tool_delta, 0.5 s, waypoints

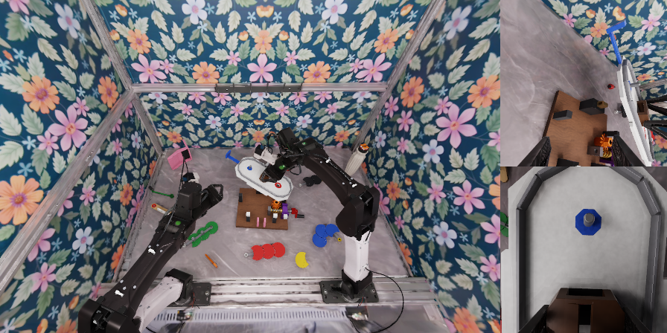R 69 676 515, -52 84 16, 47 12 87, 58. L -131 663 429, 33 47 82, 73 -68 10, 53. Camera 883, 0 77 64, 100 0 0

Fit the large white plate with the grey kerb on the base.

R462464543488478438485 L537411437549475558501
